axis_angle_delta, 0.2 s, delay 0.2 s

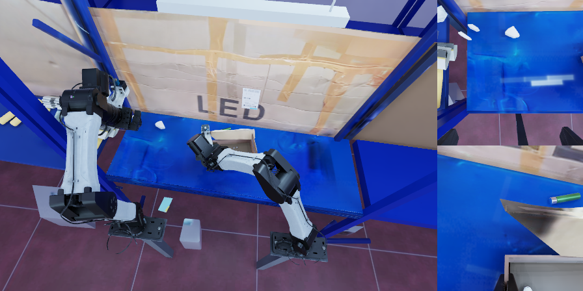R 366 90 70, 73 15 -67, 21 -98 1, 3. L 277 352 319, 46 0 -89, -3 -100 -1, 95. Camera -176 0 938, 54 4 -84, 11 -99 3

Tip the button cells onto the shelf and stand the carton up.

right position: 0.7 0.3 1.4; rotation: 0.35 -0.93 -0.14 2.8; gripper: 0.0
